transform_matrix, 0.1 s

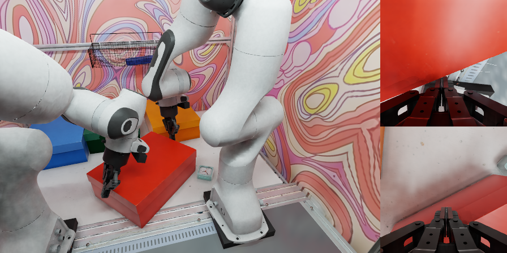R 319 -153 116, -18 -4 -98, -94 -29 18, 1. L 61 107 121, -23 40 -89, -95 -28 12, 1. Camera -460 -37 644, 83 -21 -52, -25 -97 0
right matrix: 0.291 -0.940 -0.178 0.319 -0.957 -0.289 -0.037 -0.153 -0.016 0.181 -0.983 0.116; gripper: 0.001
left matrix: 0.198 -0.952 -0.233 0.061 -0.872 -0.280 0.402 0.107 -0.448 0.124 -0.886 0.121; gripper: 0.001

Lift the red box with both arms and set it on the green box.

right matrix: 0.231 -0.943 -0.240 0.298 -0.973 -0.231 -0.026 -0.138 -0.031 0.240 -0.970 0.119; gripper: 0.000
left matrix: 0.180 -0.959 -0.218 0.079 -0.899 -0.250 0.359 0.103 -0.399 0.131 -0.908 0.123; gripper: 0.000
